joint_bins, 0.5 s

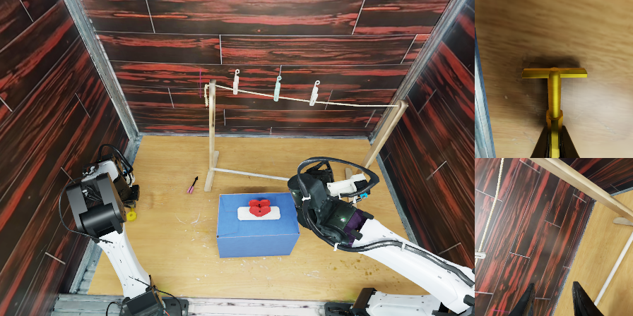R joints 52 72 63 -23 73 94, 315 -183 331, 89 -42 -17, -33 -35 -88, 40. L joints 27 123 88 -55 1 15, 355 479 13, -1 -1 -100, 19 -98 1, 12. Camera -101 53 893, 63 2 -78, 3 -100 0

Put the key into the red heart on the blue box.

156 127 101 229 134 49 113 126 118 138 98 139 111 0
